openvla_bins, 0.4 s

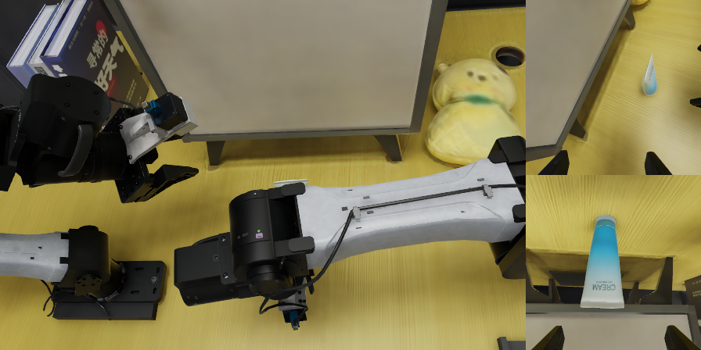R 29 60 631, 9 -20 98, -98 15 12, 74. L -109 -28 604, 70 -6 71, 36 89 -27, 55. Camera 728, -17 -51 -84

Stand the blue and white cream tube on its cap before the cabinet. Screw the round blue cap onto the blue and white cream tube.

128 128 128 128 127 128 204 128 128 128 128 128 128 151
